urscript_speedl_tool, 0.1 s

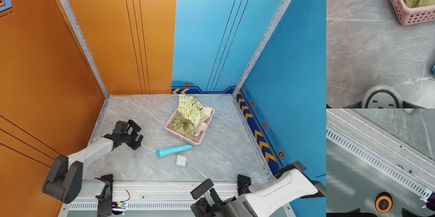R 187 725 7, -20 96 21, 85 6 53, 74. L -182 819 395, 49 74 46, 71 -3 -70, 68. Camera 879, 0 77 64, 100 1 0

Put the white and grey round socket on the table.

speedl(in_tool([-0.076, -0.014, 0.017, -0.04, -0.19, 0.26]), a=5) # right
rq_move(0) # right
speedl(in_tool([0.051, -0.133, 0.062, 0.23, 0.02, -0.25]), a=5) # left
rq_move(161) # left
